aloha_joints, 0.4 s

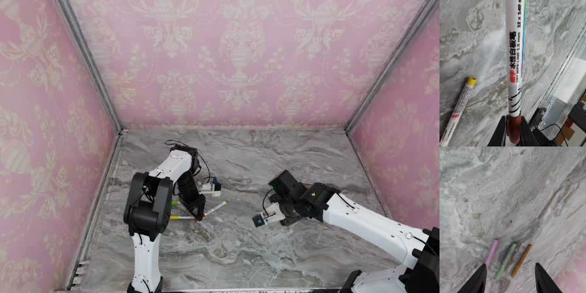R joints 43 84 64 -50 10 -74, 259 -107 123, 37 11 -92, 83 40 38, 49. L joints -15 119 89 -89 24 50, 252 164 73, -53 -28 -80, -67 -45 60, 13. Camera -93 111 891, 63 -3 -78, -2 -100 2
[-0.265, 2.076, 1.554, -1.554, 0.423, 0.867, 0.14, 0.747, 1.462, 1.114, -0.866, 0.175, -1.298, 0.53]

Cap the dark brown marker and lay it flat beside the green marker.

[-0.234, 2.040, 1.615, -1.392, 0.195, 0.978, 0.06, 0.615, 1.427, 1.083, -1.011, 0.112, -1.029, 0.54]
